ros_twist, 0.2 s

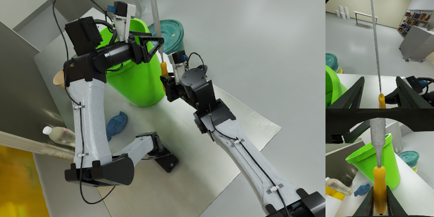R 221 352 266, 10 99 -13, 91 -14 -40, 26. L 259 382 390, 93 -19 -32, -13 -97 21, 68. Camera 52 1 707, 14 53 -84, 65 -69 -32

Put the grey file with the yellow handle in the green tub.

right_twist: {linear: {x: 0.000, y: 0.000, z: 0.000}, angular: {x: 0.00, y: 0.00, z: 0.00}}
right_gripper: {position: 0.000}
left_twist: {linear: {x: 0.060, y: -0.010, z: -0.022}, angular: {x: 0.01, y: 0.00, z: 0.02}}
left_gripper: {position: 0.068}
